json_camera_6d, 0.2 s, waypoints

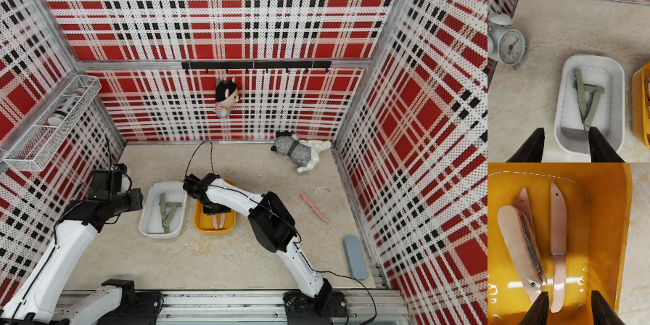R -85 184 924, 18 38 91, 98 -15 -13, 42. L -377 121 783, -8 1 100, 99 -11 8, 42. Camera 902, 0 -64 -77
{"right": {"position": [-0.085, 0.184, 0.924], "rotation": [-0.088, -0.913, 0.398, 0.979, -0.152, -0.132], "gripper": 0.042}, "left": {"position": [-0.377, 0.121, 0.783], "rotation": [-0.108, -0.994, 0.006, 0.991, -0.107, 0.080], "gripper": 0.042}}

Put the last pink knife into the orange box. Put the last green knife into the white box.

{"right": {"position": [-0.072, 0.156, 0.893], "rotation": [-0.107, -0.915, 0.388, 0.983, -0.156, -0.097], "gripper": 0.042}, "left": {"position": [-0.348, 0.136, 0.790], "rotation": [-0.122, -0.992, 0.020, 0.987, -0.119, 0.104], "gripper": 0.043}}
